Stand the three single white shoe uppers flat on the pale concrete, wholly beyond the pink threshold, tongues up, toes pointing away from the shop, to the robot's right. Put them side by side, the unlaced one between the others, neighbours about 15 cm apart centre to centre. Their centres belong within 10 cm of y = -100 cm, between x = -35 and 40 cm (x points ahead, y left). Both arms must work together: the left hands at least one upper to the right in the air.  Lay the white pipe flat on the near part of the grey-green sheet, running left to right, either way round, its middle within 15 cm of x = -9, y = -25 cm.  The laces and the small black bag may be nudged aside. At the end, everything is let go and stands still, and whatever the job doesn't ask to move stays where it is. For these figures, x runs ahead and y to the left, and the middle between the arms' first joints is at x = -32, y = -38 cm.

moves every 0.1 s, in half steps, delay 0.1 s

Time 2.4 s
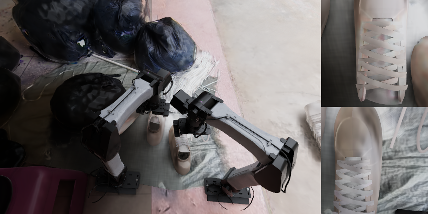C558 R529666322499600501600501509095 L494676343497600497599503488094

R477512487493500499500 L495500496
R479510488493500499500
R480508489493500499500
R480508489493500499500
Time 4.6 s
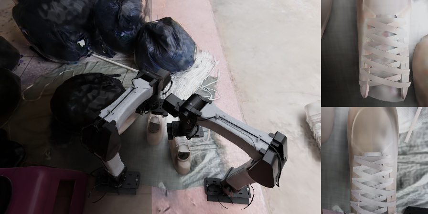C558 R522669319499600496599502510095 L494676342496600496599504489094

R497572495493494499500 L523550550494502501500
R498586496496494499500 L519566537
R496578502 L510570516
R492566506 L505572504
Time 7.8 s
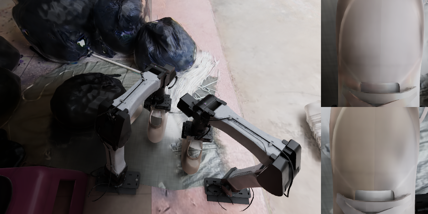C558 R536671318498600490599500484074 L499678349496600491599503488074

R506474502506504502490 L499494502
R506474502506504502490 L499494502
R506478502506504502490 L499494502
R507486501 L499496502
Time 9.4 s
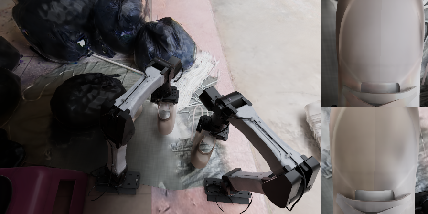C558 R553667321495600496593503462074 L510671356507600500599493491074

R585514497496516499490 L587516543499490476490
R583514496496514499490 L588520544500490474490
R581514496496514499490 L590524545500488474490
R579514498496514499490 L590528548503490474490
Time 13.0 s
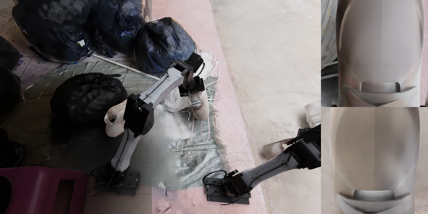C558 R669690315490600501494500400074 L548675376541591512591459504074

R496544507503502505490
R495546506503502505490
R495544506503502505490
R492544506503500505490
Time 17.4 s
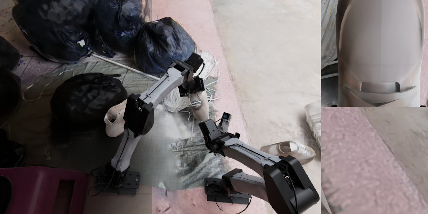C558 R580692336558558557581465453094 L548675376540591512591459504074

R427454520531460481500
R421454523528460484500
R417454525526458488500
R418454536523460491500
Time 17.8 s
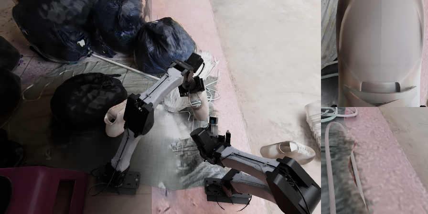C558 R568691336547550573587462470094 L548675376540591512591459504074

R419454545519460492500
R422452560517462496500
R420452569515462497500
R428450581517464498500
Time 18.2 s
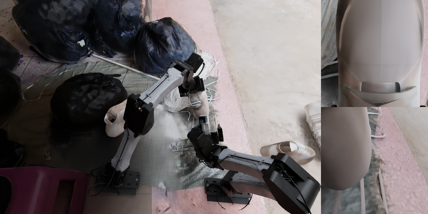C558 R557689341533545583590457488094 L548675376540591512591459504074

R437444586518468500500
R448438576520476504500
R453432570523478506500
R464436563522482508500
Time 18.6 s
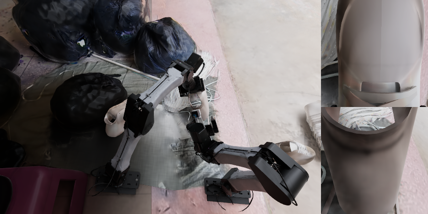C558 R550688350522544587588453501094 L548675376540591512591459504074

R472442560521486507500
R474446554519488505500
R476448542519490505500
R479448538519492505500
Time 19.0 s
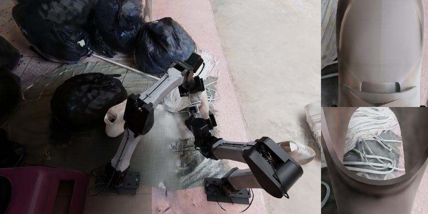C558 R549687355518543589588452505094 L548675376540591512591459504074

R484450536519494505500
R485450537521496507500
R486450535519496508500
R488450534519496508500
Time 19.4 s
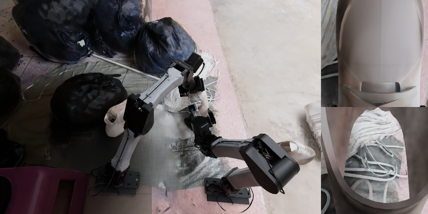C558 R548687357516542590587451507094 L548675376540591512591459504074

R488448534519496508500
R489450530518498507500
R488452524518498507500
R488452521516500508500
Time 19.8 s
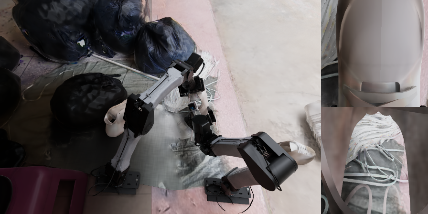C558 R548686359514540590587451508094 L548675376540591512591459504074

R489454520516500508500
R492456519515500507500
R492458519515500507500
R493462515513500506500
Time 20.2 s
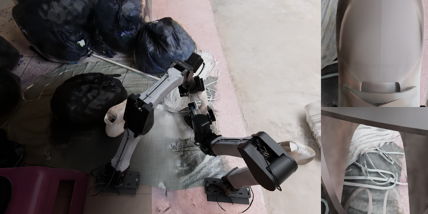C558 R547684360514539591587452507094 L548675376540591512591459504074

R495472509509500505500
R499484504506500502500
R499490502
R500494500
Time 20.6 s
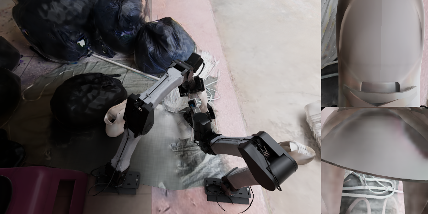C558 R546681362513535593588453505094 L548675376540591512591459504074

R500496500
hold
hold
hold
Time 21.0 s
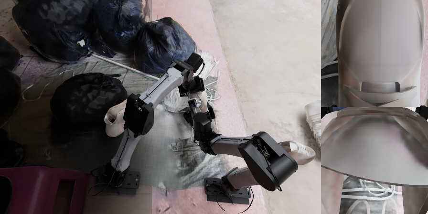C558 R546680362513534593588454505094 L548675376540591512591459504074

hold
hold
R501502498500500500460
R501500498500500500460
R503500500500502500474
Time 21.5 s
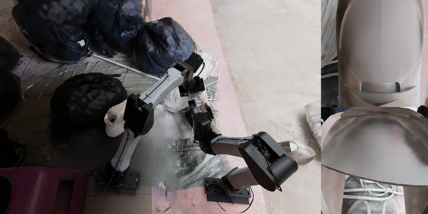C558 R546680362513534593588454505077 L548675376541590512591458504074

R503500500500502500474
R503500500500502500474
L500502500499502502521
L500502500499502502521
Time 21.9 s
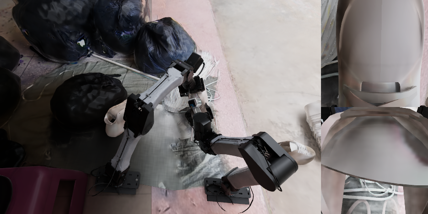C558 R546680362513534593588454505077 L548675376541590512591458504075

L500500500499502502518
hold
L500506500
L500512500
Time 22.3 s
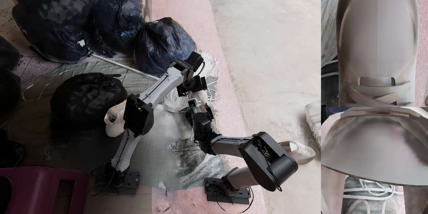C558 R546680362513534593588453505077 L548674376541590513591458503094

L487486494499500502500
L474460491502498501500
L465434486
L470432489
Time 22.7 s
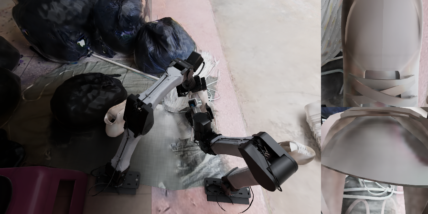C558 R547680362513534593588453505077 L547672374540591511592460503094

R523500506498510506490 L456422487506500499500
R546500510495522509490 L442426483506500502500
R552500512495524512490 L442440483
R562496512495530512490 L430458481504508508500
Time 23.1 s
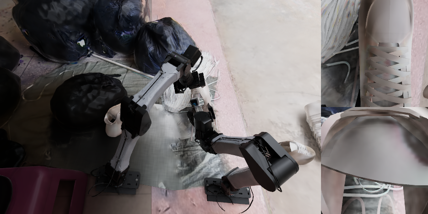C558 R552680363520536591590456498077 L541661372540591513591459502094

R571498514493534512490 L423476478504514511500
R583498516493540512490 L411496473503520515500
R588498516490544512490 L406510469502522517500
R589502511491546511490 L409512472502524517500
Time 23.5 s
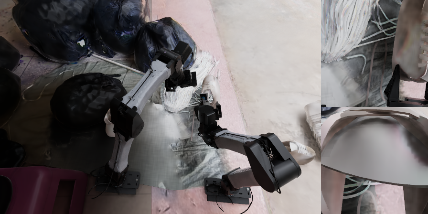C558 R564678367534540585590462481077 L528658369536593512593465494094

R590506507490546510490 L411514473502526517500
R591512505488546508490 L414514473502526517500
R591518505485546509490 L413516470502528517500
R591522505484548507490 L412514469502528517500
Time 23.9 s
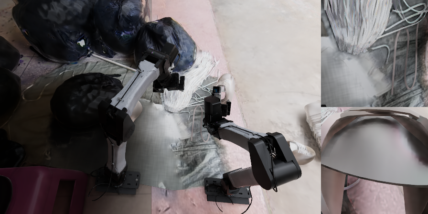C558 R578675371551544574586467460077 L514660365529595510595473483094

R591524503483548504490 L412514469503528518500
R591526500482548503490 L410514468503528518500
R591526497483548502490 L410516468502528520500
R592526495482548500490 L410516468500528518500
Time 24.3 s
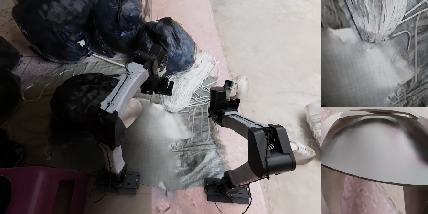C558 R592675375565549558575469442077 L500662361523597508594480471094

R592526495483548499490 L409518469500528518500
R590526494481546498490 L409518466499528520500
R592526493481544495490 L410518465499528520500
R591522490481542495490 L411518466499528520500
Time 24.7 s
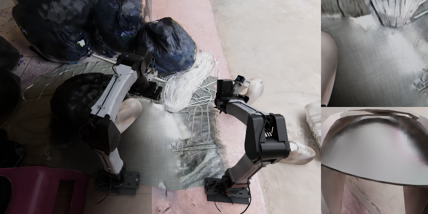C558 R605676378575551542562468429077 L488663358517598508591488461094

R590520488481542492490 L410520465499528520500
R590514488484540492490 L410522468498528519500
R588512487484538492490 L410524470498528519500
R588512487488538495490 L413530480495526519500
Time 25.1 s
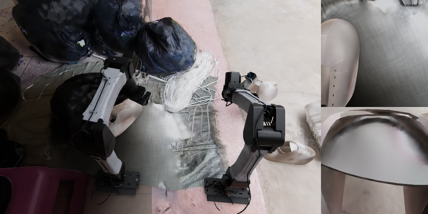C558 R620676381582551525546465418077 L474665355509599508587496450094

R586514490493538496490 L413536486493524518500
R583524496498536499490 L420544499489518517500
R580536501502536501490 L424550510486514514500
R571552504506534502490 L433558525484510513500
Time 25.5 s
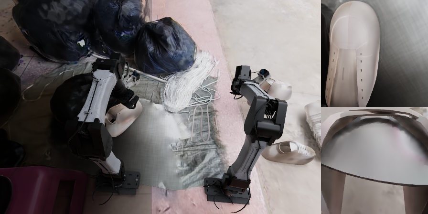C558 R635675383585551511530469410077 L460668354501600506582502443094

R565564509510534503490 L436568533481506510500
R555576509512532505490 L457550527486504507500
R551582511513530506490 L476526517495504503500
R542588509513528506490 L492506506
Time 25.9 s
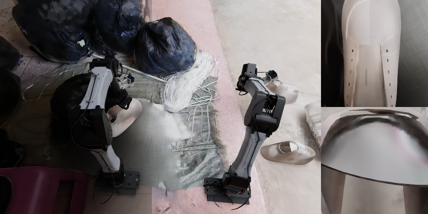C558 R646682388585552503516481403077 L451676357496600498580502440094

R535588505512524507490 L496502502
R521576499508518506490 L496502502
R513570497505514507490 L497502500
R510562498502512507490 L497502500
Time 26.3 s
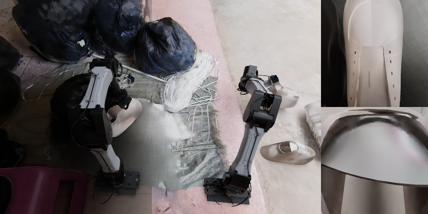C558 R653691391585553499504492400077 L450676358496600499579502439094

R510560498502510507490 L497504500
R508560494499510507490
R505556488494506508490
R503552490492506506490
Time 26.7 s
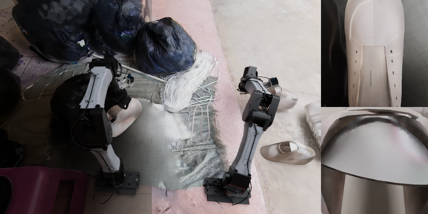C558 R655695392584554499499500400077 L450676358496600499579503439094

R502550488492504506490
R502550488492504506490
R503550487489504507490
R503550487491504505490
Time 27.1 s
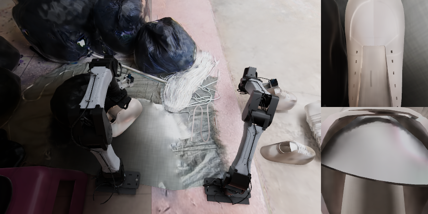C558 R655697393583555499497502400077 L450676358496600499579503439094

R503550487491504505490
R499546486488502505490
R499542486488502505490
R499538486488500505519
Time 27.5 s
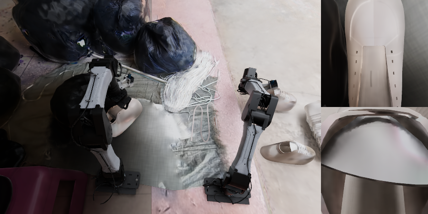C558 R656699393583555498495504400077 L450676358496600499579503439094

R499536486486500504519
R499536486485500506516
R499536486485500506500
R498536483486500504500
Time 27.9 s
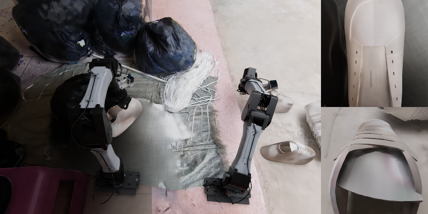C558 R656699393583555498495504400094 L450676358496600499579502439094

R496532483488500505500
R497522487492500504500
R495516491493500502500
R497510495
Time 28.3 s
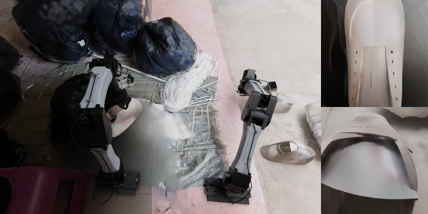C558 R656702392582556496495500400094 L450676358496600499579502439094

R498508496
R497504497
R498502499
hold
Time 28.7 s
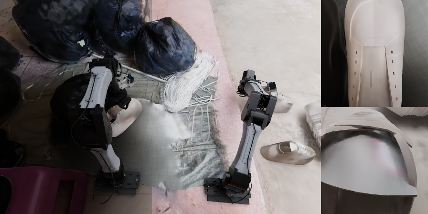C558 R656703392582557495495498400094 L450676358496600499579502439094

hold
R482488506 L497528500496498502500
R464476515 L493558502493498505500
R452462515 L493576502493498505500
R441450519 L492580506498498506500
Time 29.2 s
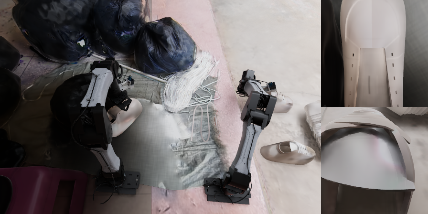C558 R654703392582557494494497400094 L450682357496600495580501439094

R436444515 L494558511
R441440509 L496540515507498504500
R445436504 L496524517507498504500
R448432501504504495500 L497516513506500502500
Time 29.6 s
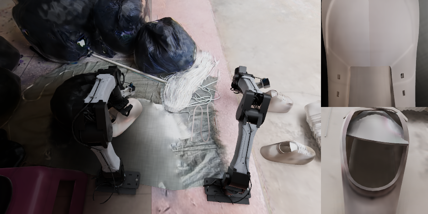C558 R643698394581559495496497400094 L449692357495600494580500440094

R466440500505504494500 L498510509
R483454499502502494500 L497506503
R497464497502502494500 L497502503500500503460
R502464501505502494500 L497502500500500503460
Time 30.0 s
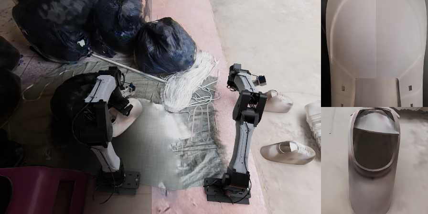C558 R638695394580559494496496400094 L449693358495600496580502440084

R503462503506502492500 L498502499499500502467
R505462504506502492500 L498502499499500502467
R503464505508502494500 L498502499499500502467
R503468505507502495500 L508472499
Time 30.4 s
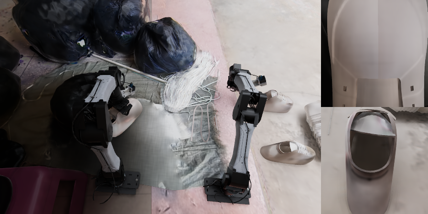C558 R638693394581558494495496400094 L449693358495600496580502440084

R502476504 L517450498
R502484501 L520432498
R500492500 L518438500
R500496500 L515444494
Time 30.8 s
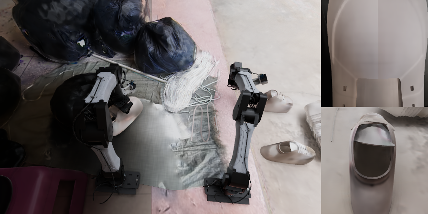C558 R639691395582557494494498400094 L451687359494600496580502440084

R500496500 L513450490
R500496500 L515448491
R500496500 L514452496
R499496502 L511460493
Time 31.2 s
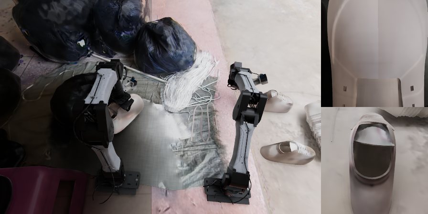C558 R639691395582556494494498400094 L453682359494600495580502440084

L508464494
L509466495
L511464496
L510466498
